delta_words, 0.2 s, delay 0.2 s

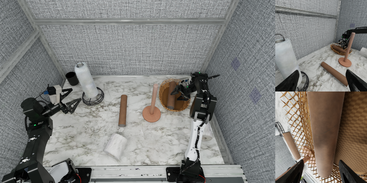R 268 810 600, -63 77 8, 75 64 -20, 69. L -325 574 436, 71 1 70, 70 -2 -71, 90. Camera 882, 0 78 62, 100 0 0

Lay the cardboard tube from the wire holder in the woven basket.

R left 61 up 93 away 29 tipaway 10 cw 1 tipright 8 open 1 L right 0 open 1
